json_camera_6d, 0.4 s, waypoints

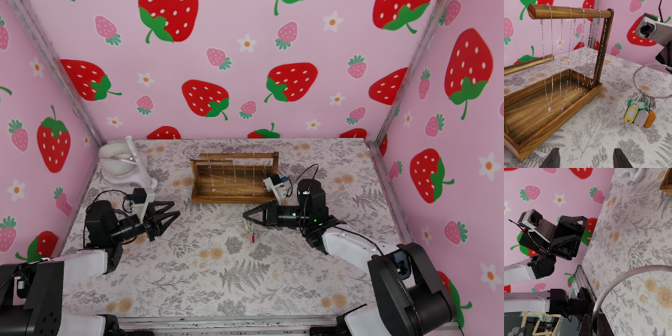R -10 129 790, -97 2 26, 25 33 91, 4. L -225 118 824, 84 -34 43, 55 55 -63, 39. Camera 883, 0 -63 -78
{"right": {"position": [-0.010, 0.129, 0.790], "rotation": [0.070, -0.943, 0.325, 0.246, 0.332, 0.911], "gripper": 0.004}, "left": {"position": [-0.225, 0.118, 0.824], "rotation": [0.029, -0.764, -0.645, 0.548, 0.552, -0.629], "gripper": 0.039}}

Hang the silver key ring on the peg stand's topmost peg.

{"right": {"position": [-0.058, 0.109, 0.746], "rotation": [0.050, -0.971, 0.235, 0.025, 0.236, 0.971], "gripper": 0.001}, "left": {"position": [-0.201, 0.110, 0.799], "rotation": [0.016, -0.701, -0.713, 0.386, 0.662, -0.643], "gripper": 0.031}}
